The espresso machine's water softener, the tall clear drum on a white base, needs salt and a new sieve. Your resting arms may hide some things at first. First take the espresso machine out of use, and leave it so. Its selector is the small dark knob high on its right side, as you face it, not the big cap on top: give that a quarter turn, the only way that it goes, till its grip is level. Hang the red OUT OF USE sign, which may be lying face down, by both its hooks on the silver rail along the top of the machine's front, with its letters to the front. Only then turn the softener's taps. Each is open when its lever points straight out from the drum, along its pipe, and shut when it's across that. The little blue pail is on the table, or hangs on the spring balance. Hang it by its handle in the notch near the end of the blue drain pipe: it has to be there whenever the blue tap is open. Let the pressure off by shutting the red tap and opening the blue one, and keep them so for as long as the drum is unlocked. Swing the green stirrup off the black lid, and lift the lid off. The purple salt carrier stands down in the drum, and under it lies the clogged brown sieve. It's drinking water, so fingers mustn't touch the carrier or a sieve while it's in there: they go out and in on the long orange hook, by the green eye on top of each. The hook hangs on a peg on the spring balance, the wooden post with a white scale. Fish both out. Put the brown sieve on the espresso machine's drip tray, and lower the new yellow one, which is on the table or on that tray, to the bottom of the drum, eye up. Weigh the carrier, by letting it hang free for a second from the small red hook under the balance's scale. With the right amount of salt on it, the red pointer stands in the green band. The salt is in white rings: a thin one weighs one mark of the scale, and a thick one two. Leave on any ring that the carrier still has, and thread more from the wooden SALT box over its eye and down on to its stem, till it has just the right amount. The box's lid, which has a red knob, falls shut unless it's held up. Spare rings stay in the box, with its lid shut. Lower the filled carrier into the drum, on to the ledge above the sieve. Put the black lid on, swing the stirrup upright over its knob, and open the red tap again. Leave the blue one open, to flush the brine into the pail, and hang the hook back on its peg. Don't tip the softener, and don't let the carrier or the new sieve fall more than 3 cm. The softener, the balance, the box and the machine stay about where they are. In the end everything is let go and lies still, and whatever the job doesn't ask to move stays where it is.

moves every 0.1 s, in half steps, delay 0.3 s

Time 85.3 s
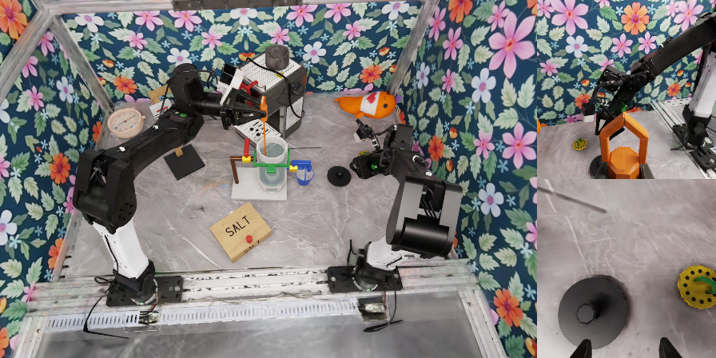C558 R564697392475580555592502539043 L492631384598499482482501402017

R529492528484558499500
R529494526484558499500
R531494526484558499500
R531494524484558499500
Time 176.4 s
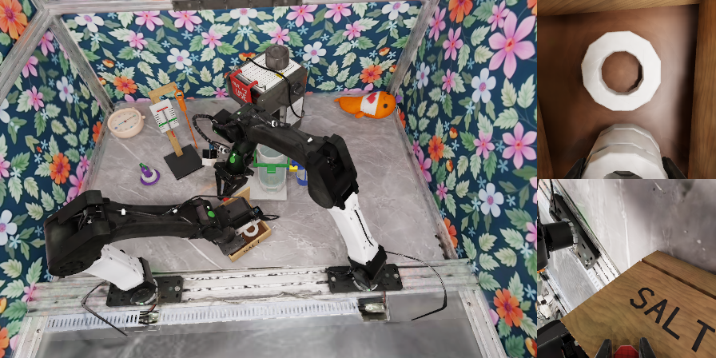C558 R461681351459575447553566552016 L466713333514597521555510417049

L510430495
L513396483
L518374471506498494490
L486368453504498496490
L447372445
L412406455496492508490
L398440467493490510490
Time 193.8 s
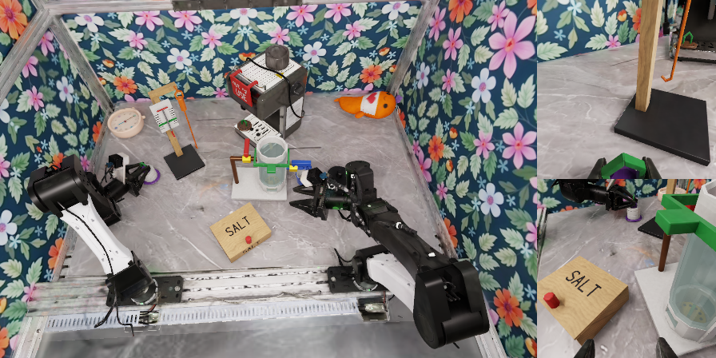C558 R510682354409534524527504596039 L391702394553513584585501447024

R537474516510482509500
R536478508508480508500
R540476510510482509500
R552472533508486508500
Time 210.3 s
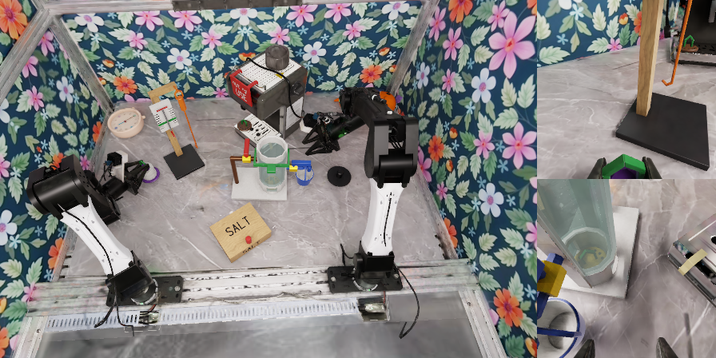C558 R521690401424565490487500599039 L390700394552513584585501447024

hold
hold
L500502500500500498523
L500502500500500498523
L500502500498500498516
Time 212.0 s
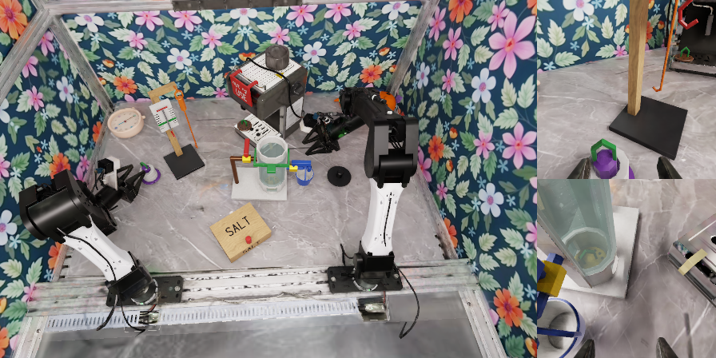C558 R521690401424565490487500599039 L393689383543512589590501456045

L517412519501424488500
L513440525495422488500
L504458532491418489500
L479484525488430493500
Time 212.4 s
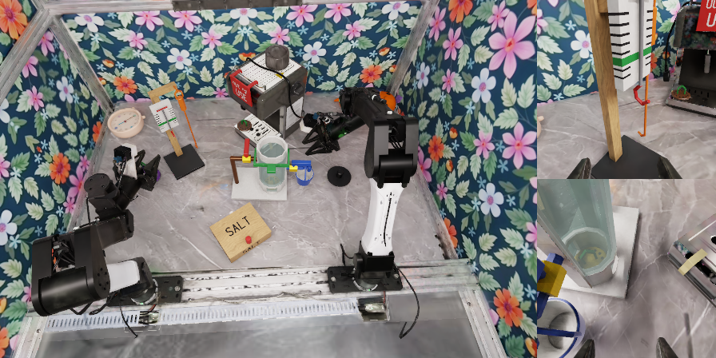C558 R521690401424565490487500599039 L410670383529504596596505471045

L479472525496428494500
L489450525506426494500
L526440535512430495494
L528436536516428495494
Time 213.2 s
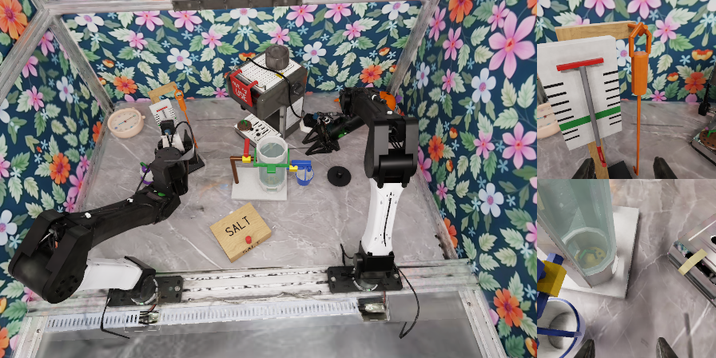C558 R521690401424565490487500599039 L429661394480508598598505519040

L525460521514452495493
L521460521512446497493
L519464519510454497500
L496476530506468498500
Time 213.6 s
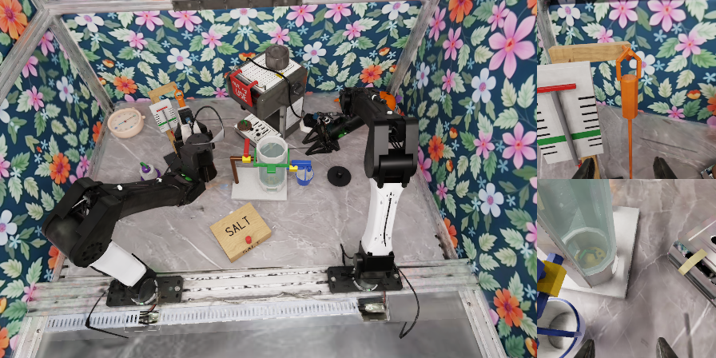C558 R521690401424565490487500599039 L435657400459503591591504541039

L460488540504476498500
L458490542502482500500
L462494540502488500500
L476494529
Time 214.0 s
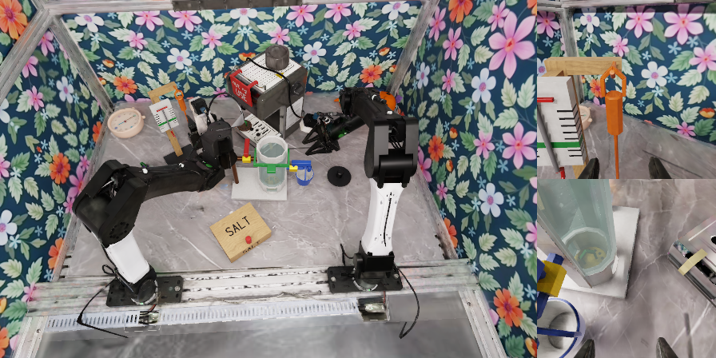C558 R521690401424565490487500599039 L439654406444500583583500556034

L487490519
L495488514
L496488508
L498488506
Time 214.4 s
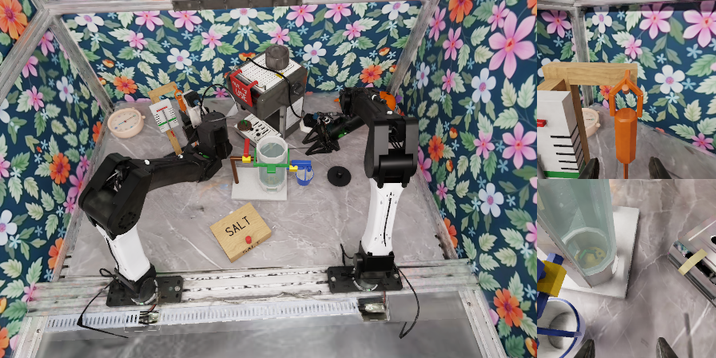C558 R521690401424565490487500599039 L432655411439500579579501561034

L498488504
L498488504
L498488504
L498490504
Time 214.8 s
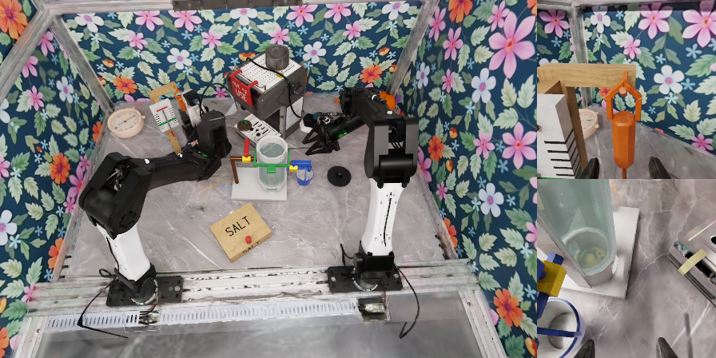C558 R521690401424565490487500599039 L432655412439500579579500561034

L491494512
L483500519
L479504527502500500500
L478506531
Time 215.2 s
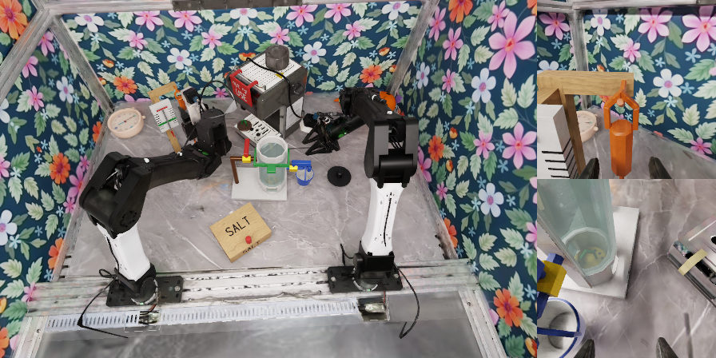C558 R521690401424565490487500599039 L432653413439499579579499561034

L487504527
L493500524
L502492508
L506488494498502500500
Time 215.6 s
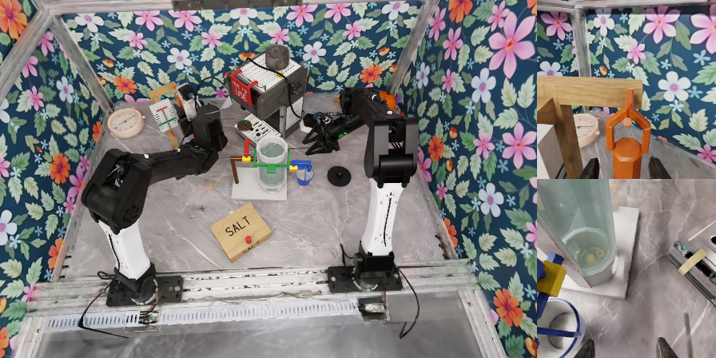C558 R521690401424565490487500599039 L428654417437499578578500563034

L509488488
L507484484498498502500
L503484488
L502488494502500498500
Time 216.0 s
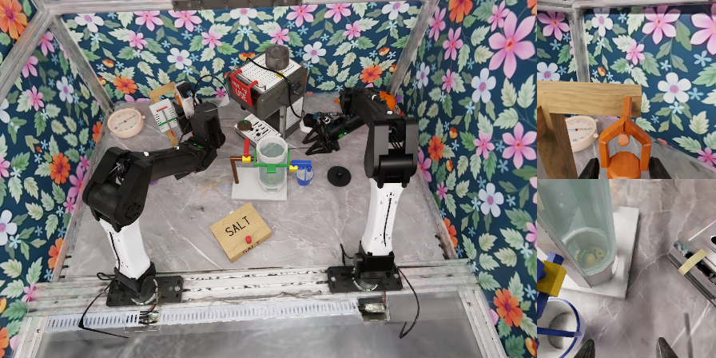C558 R521690401424565490487500599039 L427654419438499578578500562034

L502490498
L502490496
L502490496
L504492496
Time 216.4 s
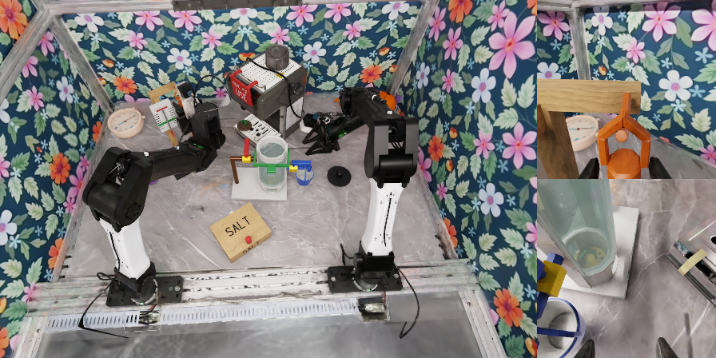C558 R521690401424565490487500599039 L427655419438499578578501562034

L504492494
L504492494
L504492494
L502492496
L502492496
L502492496
L502492496
L502492496
L502492498
L500492498
L498494498
hold
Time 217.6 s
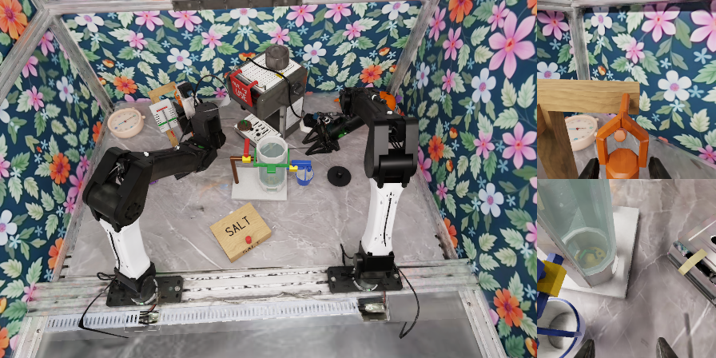C558 R521690401424565490487500599039 L427655419438499578578501562034

hold
hold
L500504500
hold
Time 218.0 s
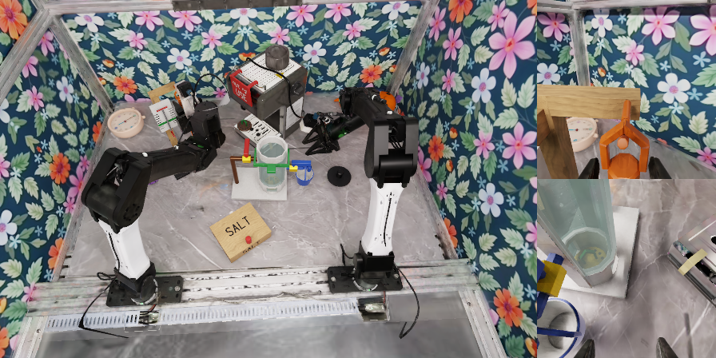C558 R521690401424565490487500599039 L427653419438499578578500562034

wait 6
L500504500498502502466
L500504500498502502466
L500504500498500502484
L500504500498500500484
L500504500500500500484
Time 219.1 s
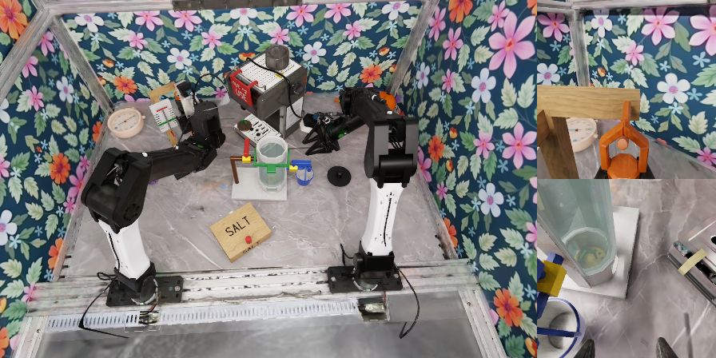C558 R521690401424565490487500599039 L427653419438499578578500562017

L502498498
L502494494500502500490
L504490492
L505488490502504498490
L504488492
L502492494
L500496498
hold
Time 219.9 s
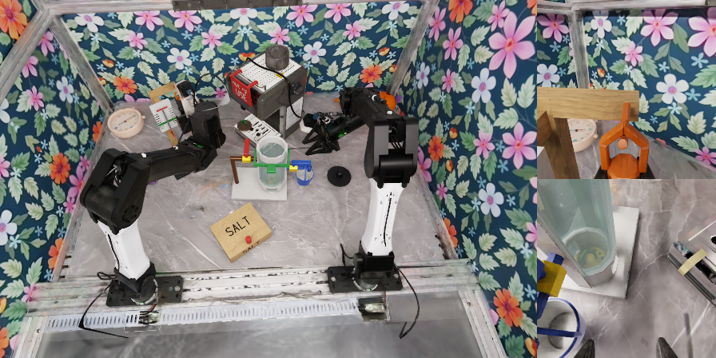C558 R521690401424565490487500599039 L428652418438499579579499562017

hold
hold
hold
hold
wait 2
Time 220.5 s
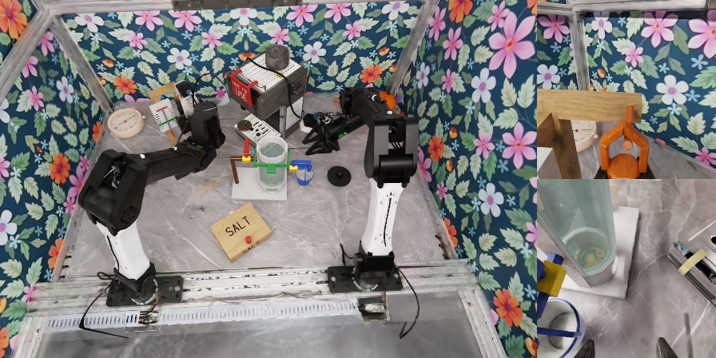C558 R521690401424565490487500599039 L428652417438499579579499562017

hold
L509496490
L513492483502504500490
L522486463498500502490
L527480447496496504490
L525464437496506504490
L520458431494514506490
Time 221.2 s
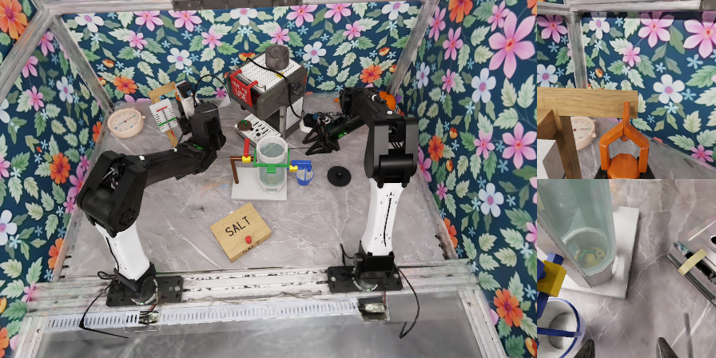C558 R521690401424565490487500599039 L429651416440499580580499560017

L487462441494524506490
L468468458496532506490
L463484472494540508490
L467490482494546508490
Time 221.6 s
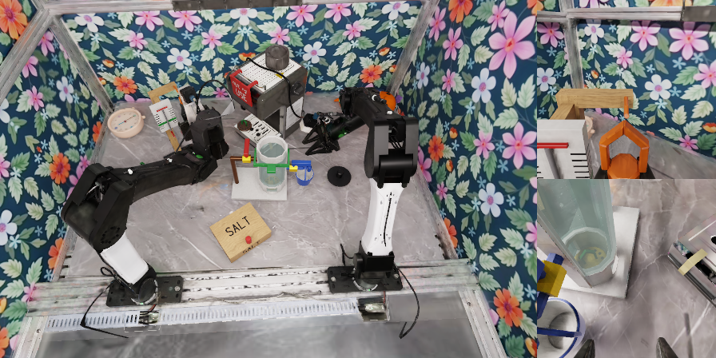C558 R521690401424565490487500599039 L434645406446499584584499554017

L469492486494552508490
L471490484496556508490
L461492486496556508490
L455492488494554508490
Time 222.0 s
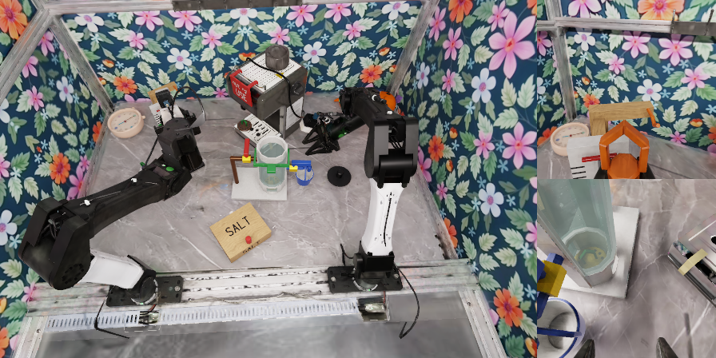C558 R521690401424565490487500599039 L427640398459499591591498541017

L466500494494548508490
L472496497493546510490
L472494497496548508490
L458484494498546508490
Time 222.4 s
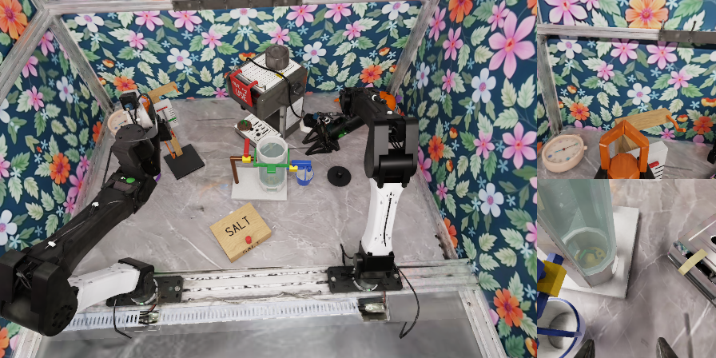C558 R521690401424565490487500599039 L414635393481498598598498519017

L474480495500538506490
L478480495500542504490
L470478496500546504490
L442474495502544504490
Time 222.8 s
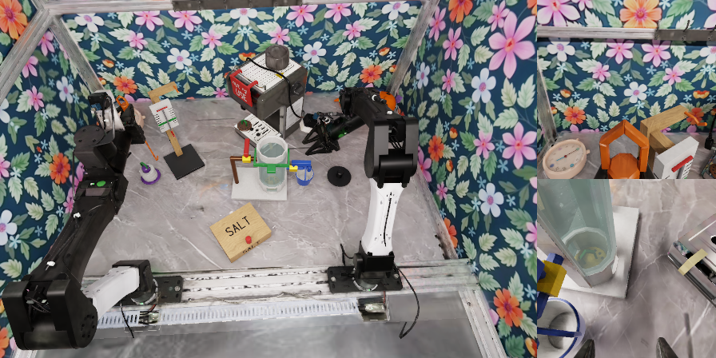C558 R521690401424565490487500599039 L402634391496500600600499504017

L448494493502544504490
L468508492506544504490
L482510491510542505490
L490502493510532507490
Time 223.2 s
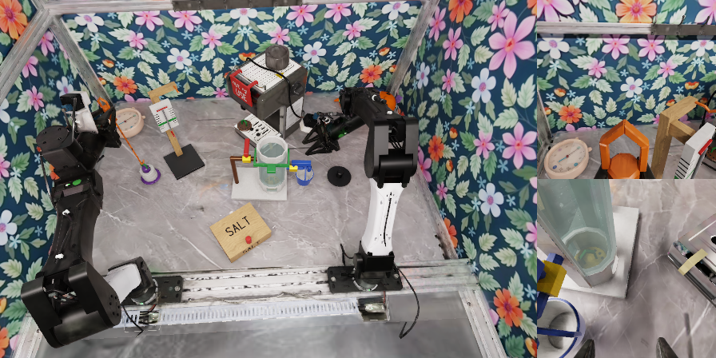C558 R521690401424565490487500599039 L391634390510503599599498490017

L502510494510522507490
L510514497510516507490
L508520500508510506490
L502518504506504504490
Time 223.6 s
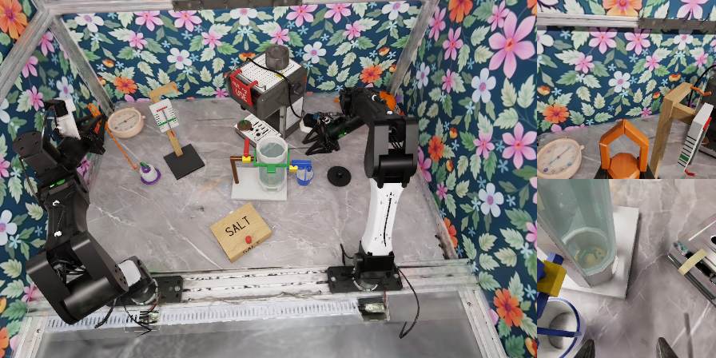C558 R521690401424565490487500599039 L386638388526502597597497474017

L498514506506500504490
L496512506506500504490
L494508506506500504490
L491508510506498504490
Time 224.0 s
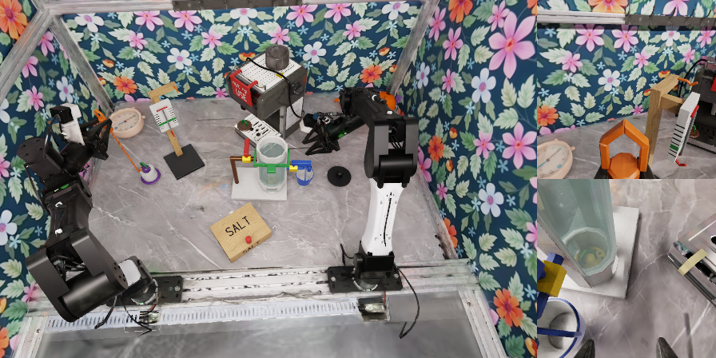C558 R521690401424565490487500599039 L389641387531501595595498469017

L491512512506498504490
L489512511504498504490
L489508511
L491500510504498504490
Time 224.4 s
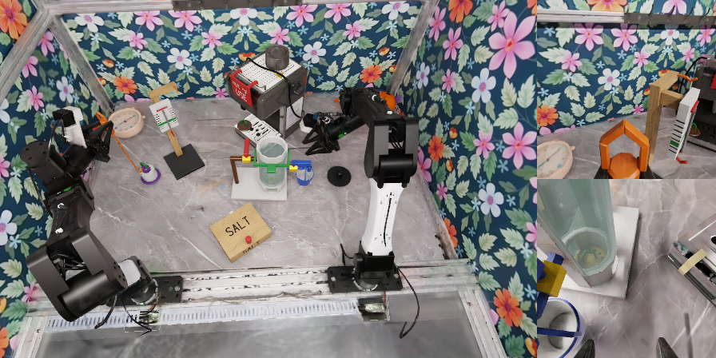C558 R521690401424565490487500599039 L389643387531500595595499469017

L491500510506498504490
L491500510504498504490
L491500510
L494500506
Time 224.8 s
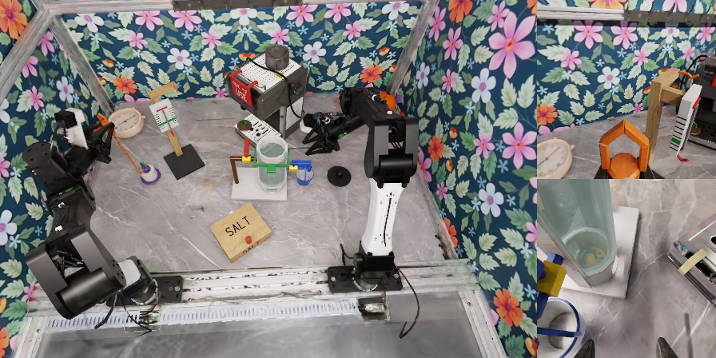C558 R521690401424565490487500599039 L389644387532500595595499468017

L496496504
L496494502
L496496502
L498498502
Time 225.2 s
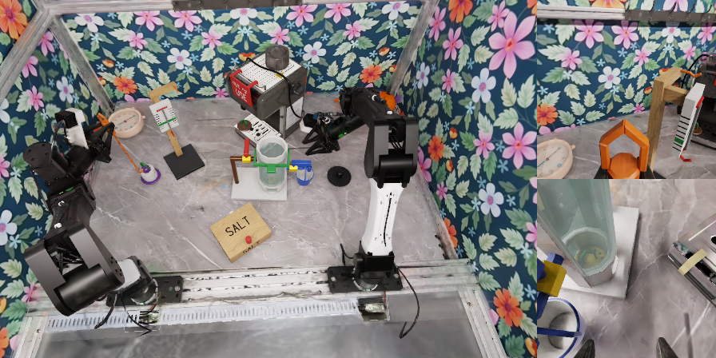C558 R521690401424565490487500599039 L388645388532500595595499468017

L498496500
hold
hold
hold
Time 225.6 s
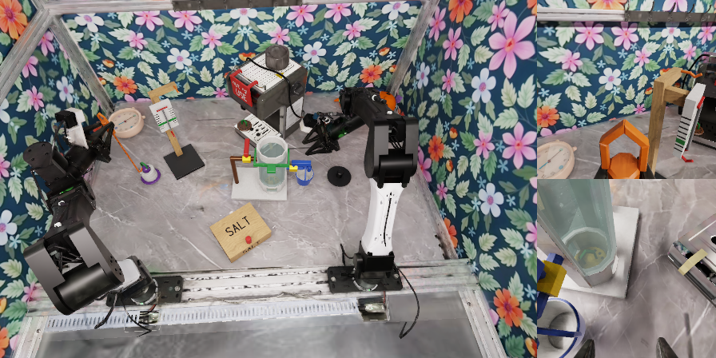C558 R521690401424565490487500599039 L388645388532500595595500468017

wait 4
L502496506
L503494512500504498490
L503496510
L504500508
L504502502
L506502502
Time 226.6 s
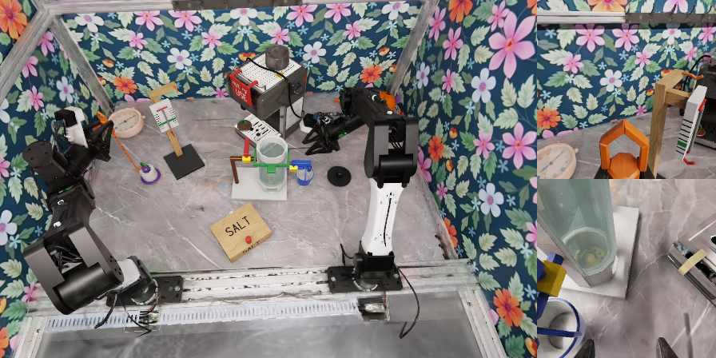C558 R521690401424565490487500599039 L388644389531499595595501469017

L506502502
L506502502
L504500500
hold
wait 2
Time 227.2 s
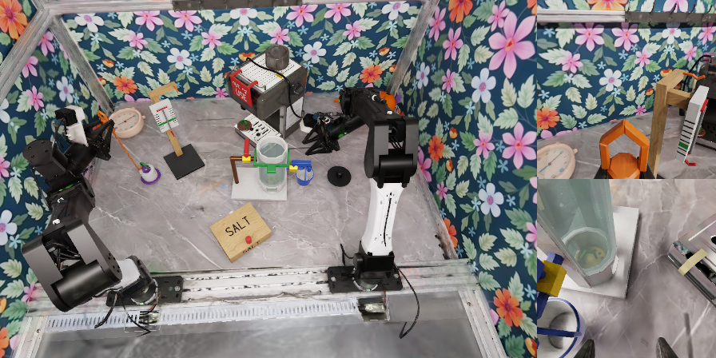C558 R521690401424565490487500599039 L388644390532500595595501468017

hold
hold
hold
L500500502
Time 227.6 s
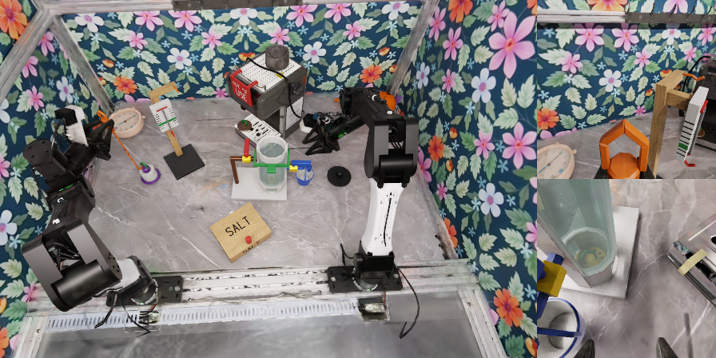C558 R521690401424565490487500599039 L388644390532499595595500468017

L500500502502498502490
L503500510500500502490
L505498516500502500490
L507498522500504500490
L505500522498504500490
L503500514
L502500506
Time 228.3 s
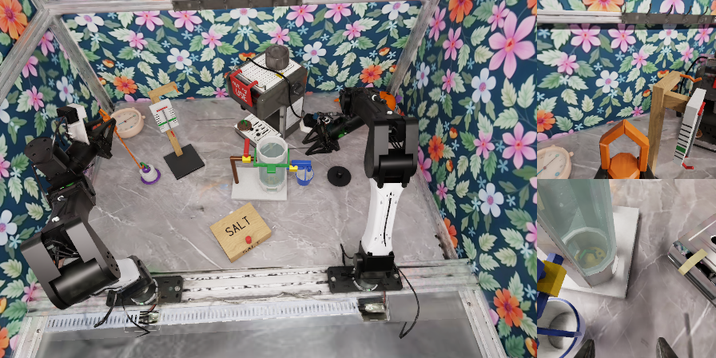C558 R521690401424565490487500599039 L389644391534499594594500466017

hold
L500504500
L500504500
hold
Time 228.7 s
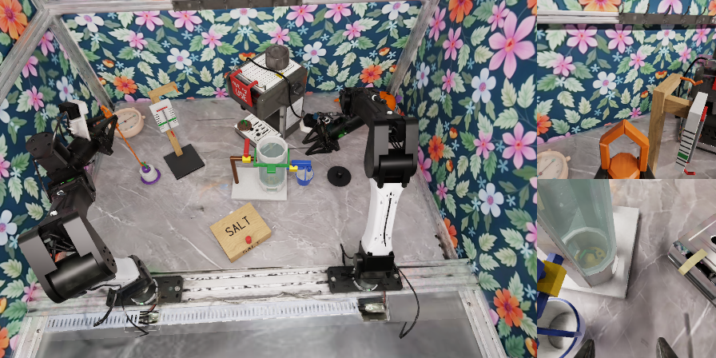C558 R521690401424565490487500599039 L390643393536499593593500464017

L502508496
L504512492
L509498484502500502490
L513486477506500504490
L515462473508500506490
L515444473510500507490
L515426479506498504490
L515400483508498504490
L541384476508504506490
L566386467508508506490
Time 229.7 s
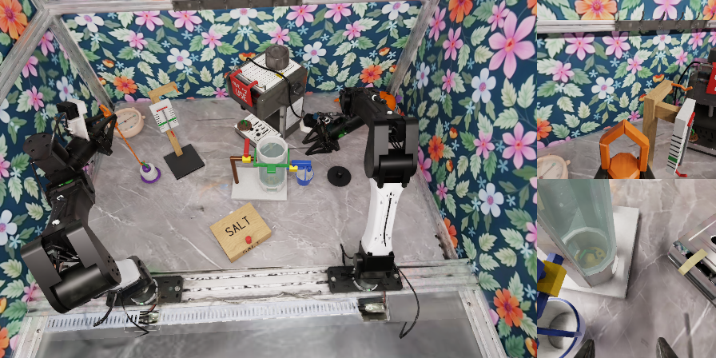C558 R521690401424565490487500599039 L391640391536498593593502464017

L586400460504512504490
L592412459500512502490
L592422463496512500490
L592428467496510500490
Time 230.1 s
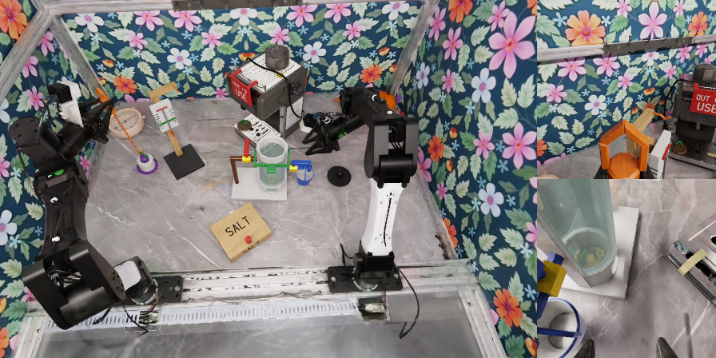C558 R521690401424565490487500599039 L399623388540496591591505460017

L583440480496506500490
L575452490496504502490
L554464499496500502490
L552468503498500502490
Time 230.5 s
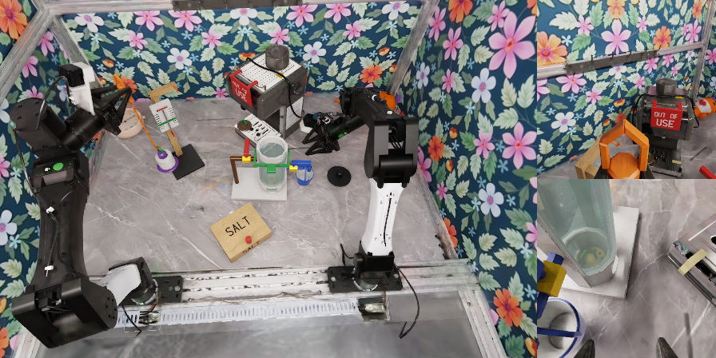C558 R521690401424565490487500599039 L417610383551497586586504449017

L554466505500500502490
L560462501502500502490
L562454501506500502490
L564450501508500502490
